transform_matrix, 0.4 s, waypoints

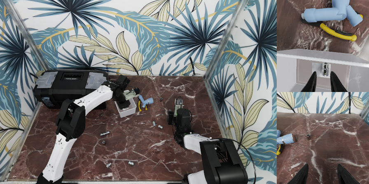R 382 -281 91, 88 -3 -47, -2 -100 2, 53. L 460 2 45, 25 -26 -93, -90 -42 -12, 28. Camera -108 -61 880, 62 -1 -78, 0 -100 1
right matrix: 0.469 -0.020 0.883 0.382 0.012 -1.000 -0.029 -0.281 0.883 0.025 -0.469 0.091; gripper: 0.053
left matrix: 0.365 -0.897 0.247 0.460 -0.867 -0.425 -0.261 0.002 0.339 -0.119 -0.933 0.045; gripper: 0.028

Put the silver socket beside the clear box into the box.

right matrix: 0.728 0.167 0.665 0.364 0.258 -0.965 -0.039 -0.259 0.635 0.200 -0.746 0.082; gripper: 0.052
left matrix: 0.422 -0.841 0.338 0.452 -0.784 -0.526 -0.330 0.009 0.455 -0.126 -0.881 0.146; gripper: 0.026
